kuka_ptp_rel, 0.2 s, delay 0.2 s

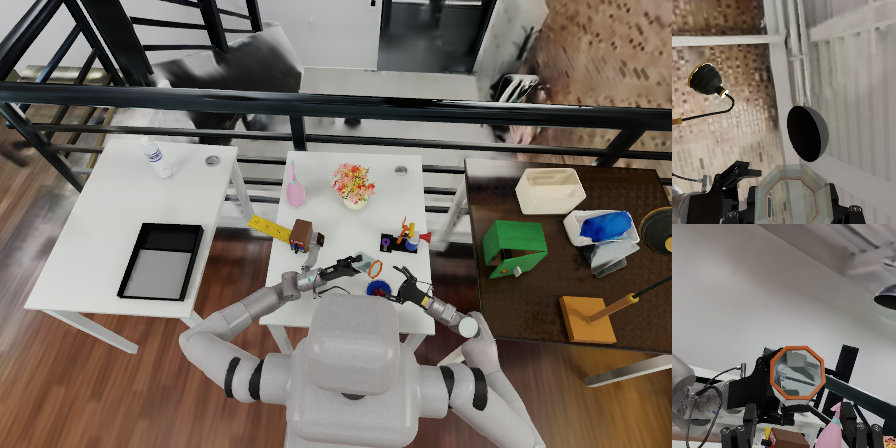R joints -22 41 -7 -110 37 -42 46, 307 -114 259, 36 86 37, 80 -48 35, 69. L joints -28 43 60 -95 -128 33 -46, 355 -27 272, 14 -86 49, -8 49 87, 54. Camera -130 26 1279, 52 3 -85, 5 -100 0

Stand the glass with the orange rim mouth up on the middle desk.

R: PTP_REL {A1 2.53, A2 -2.10, A3 -1.85, A4 -0.54, A5 -2.33, A6 1.93, A7 -1.46}
R: GRIP(69.6)
L: GRIP(39.1)
